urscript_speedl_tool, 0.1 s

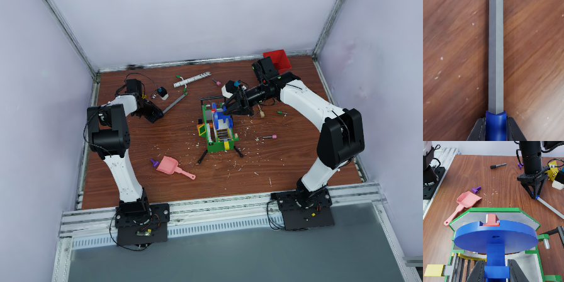R 37 720 500, -86 50 -12, -14 0 99, 19. L -258 919 617, 33 87 36, 74 0 -67, 18. Camera 936, -2 89 46, 100 2 0

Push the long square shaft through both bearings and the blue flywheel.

speedl(in_tool([-0.021, -0.008, 0.027, -0.01, 0.00, -0.05]), a=5) # right
rq_move(255) # right
speedl(in_tool([0.000, 0.000, 0.000, 0.00, 0.00, 0.00]), a=5) # left
rq_move(255) # left
